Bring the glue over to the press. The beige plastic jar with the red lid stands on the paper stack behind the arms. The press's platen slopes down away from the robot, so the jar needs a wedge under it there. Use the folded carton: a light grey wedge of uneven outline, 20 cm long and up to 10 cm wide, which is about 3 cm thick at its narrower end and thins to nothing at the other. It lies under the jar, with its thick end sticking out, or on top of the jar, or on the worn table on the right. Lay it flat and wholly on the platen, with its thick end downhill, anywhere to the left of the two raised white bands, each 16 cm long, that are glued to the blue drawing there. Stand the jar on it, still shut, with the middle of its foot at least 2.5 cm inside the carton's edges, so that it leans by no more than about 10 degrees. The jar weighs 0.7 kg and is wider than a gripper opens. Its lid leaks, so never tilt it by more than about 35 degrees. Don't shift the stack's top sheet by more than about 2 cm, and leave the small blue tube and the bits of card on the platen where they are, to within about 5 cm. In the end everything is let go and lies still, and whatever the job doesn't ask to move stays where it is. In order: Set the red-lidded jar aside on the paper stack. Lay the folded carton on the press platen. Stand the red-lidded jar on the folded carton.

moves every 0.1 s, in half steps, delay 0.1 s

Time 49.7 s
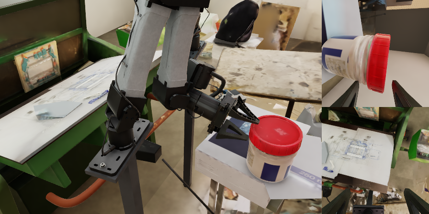C535 R464538551456588518535498594092 L550604373584526453524404489059

L516498513
L517498515
L514498512
L512498510
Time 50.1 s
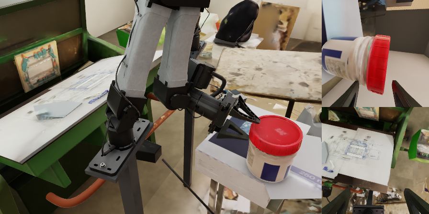C535 R464538551456588518535498594092 L551604374584526453524403490059

L510498509
L507500505
L504500501
hold
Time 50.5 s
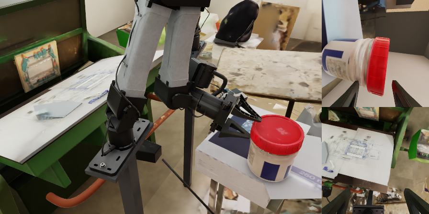C535 R464538551456588518535498594092 L553604375585526455524404490059

hold
hold
L500500498500502500460
L500500498500502500460
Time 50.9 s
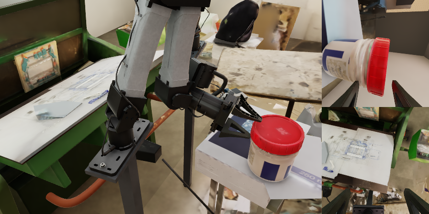C535 R464538551456588518535498594092 L553605375585527455525404490038

L500496498502502498473
L498498498502502500480
L498498498502502500480
L498496498502502498480
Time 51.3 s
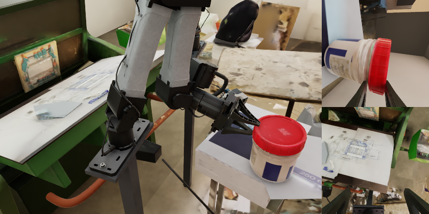C535 R464538551456588518535498594092 L553604375585527455525404490032

L498490498
L498484498
L498474498
L496462499
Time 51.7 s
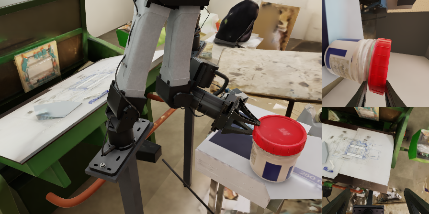C535 R464538551456588518535498594092 L553604375585528455526404489032

L498442498
L500424498501502492490
L502398498502504488490
L508374497505506481490
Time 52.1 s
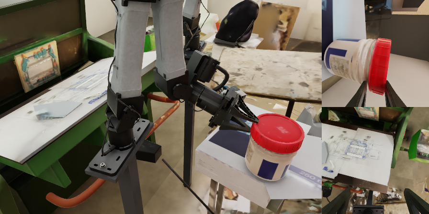C535 R464538551456588518535498594092 L551601375583536457536407493032

L514356498506510475490
L524346500507510468490
L527372502509510468490
L524400500507510470490
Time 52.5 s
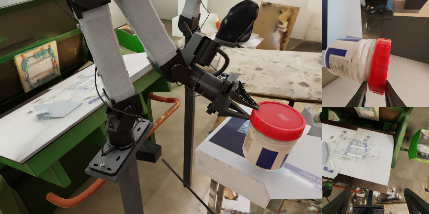C535 R464538551456588518535498594092 L550589375584536458536407492032

L518428497504510475490
L513438494502510477490
L513438494502512477490
L513438494502512477490
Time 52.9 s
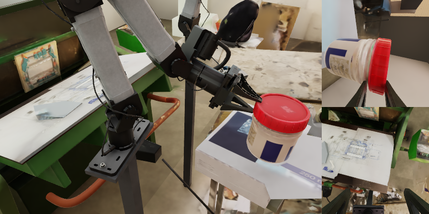C535 R464538551456588518535498594092 L551587376584535459534407491032

L513440494501510480490
L511450494501510482490
L505468495500508490490
L499492496
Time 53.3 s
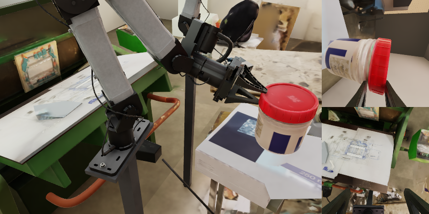C535 R464538551456588518535498594092 L553579375585527455524404488032

L497504496
L498506500
L498506502
L500506502
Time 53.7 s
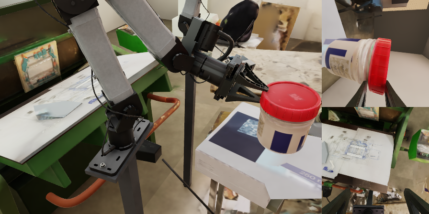C535 R464538551456588518535498594092 L553579374584527454525404489032

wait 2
L501502504
L501502504
hold
L501502506500496500490
L501502518500492500490
L500502536500488500490
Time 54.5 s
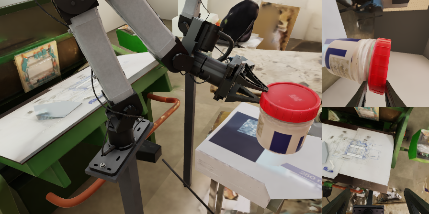C535 R464538551456588518535498594092 L553580375585527454525404489032

L500502559498480500490
L497502580498474500490
L494504596498468500490
L487506614496464501490
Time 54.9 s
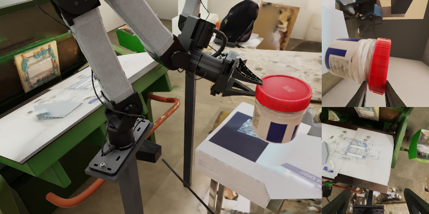C535 R464538551456588518535498594092 L552579386590527466526404492032

L479506629496460503490
L467506641494456501490
L452504648494452501490
L434508651494450501490
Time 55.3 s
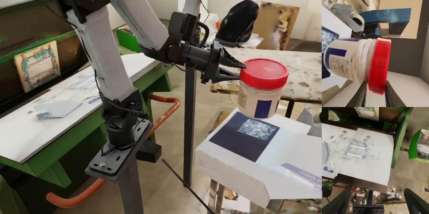C535 R464538551456588518535498594092 L546580410596527492527404500032

L414508652492448499490
L396510653492444499490
L377510649493442497490
L359510639493442497490
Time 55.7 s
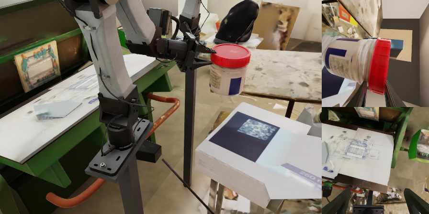C535 R464538551456588518535498594092 L528581437593527525526404510032

L341510628493442495490
L326512611493440495490
L315512592493442493490
L305512572493442493490
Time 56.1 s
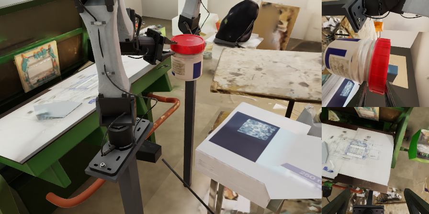C535 R464538551456588518535498594092 L498582458576527559519404520032

L298514552494442491490
L294512531497442492490
L296514508494444491490
L303516489496448490490
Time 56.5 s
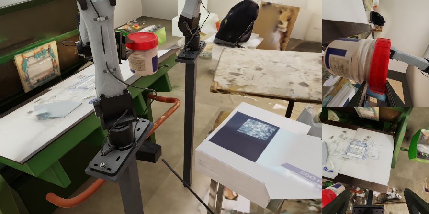C535 R464538551456588518535498594092 L460583465548527583509404526032

L311516471496450490490
L324518455498452488490
L338516442500456490490
L355516435500460490490
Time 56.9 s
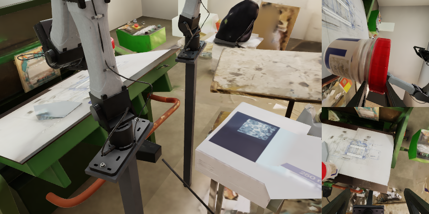C535 R464538551456588518535498594092 L426584459518527595498404528032

L371514431500464490490
L389512430502468489490
L407512433502472489490
L427514439502478489490
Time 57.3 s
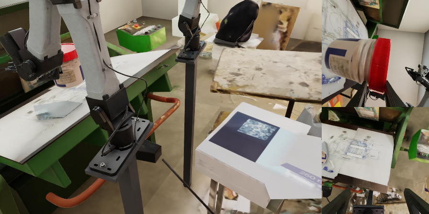C535 R464538551456588518535498594092 L404585446494527596490404527032

L445514450502484489490
L463512462503488491490
L482510477503496491490
L496508490503500491490
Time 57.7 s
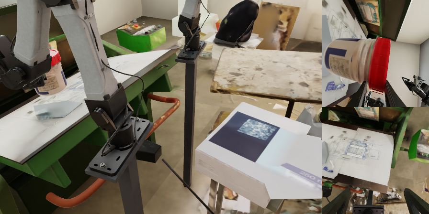C535 R464538551456588518535498594092 L395586439484527595487404525032

L504508497503504493490
L508510501503504491490
L508510501503504491490
L506510501503504491490
L506510501503504493490
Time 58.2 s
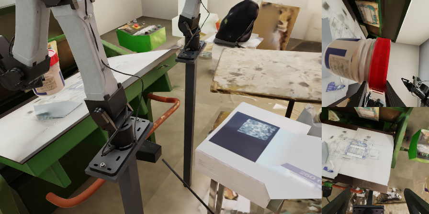C535 R464538551456588518535498594092 L395586439484527595486404525032

L506508499503504493490
L504504499
hold
hold
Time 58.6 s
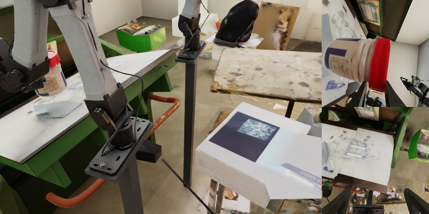C535 R464538551456588518535498594092 L395587439486526595484404524032

hold
hold
hold
L500528498
L500556498
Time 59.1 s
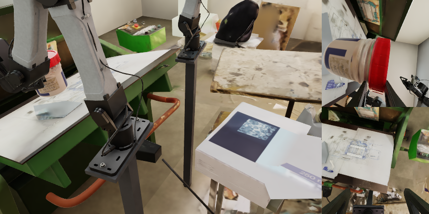C535 R464538551456588518535498594092 L395587439486525596485404523032

L504582497
L511598494494498491490
L517586493494498491490
L521570492494498491490
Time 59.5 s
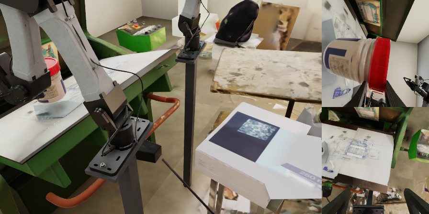C535 R464538551456588518535498594092 L393598440486524596487403522032

L521552490495498493490
L521544490495498493490
L521538490497498492490
L521534490497498492490
